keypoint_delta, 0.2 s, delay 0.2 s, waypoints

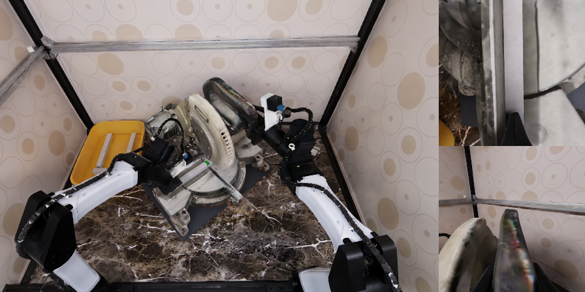R 78 488 538, -63 -13 77, 77 1 63, 37. L -169 757 466, 23 91 34, 63 13 -76, 0. Camera 882, -1 77 64, 100 1 0

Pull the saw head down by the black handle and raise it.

R499496507504502504493502496 L500521499489507487489508487
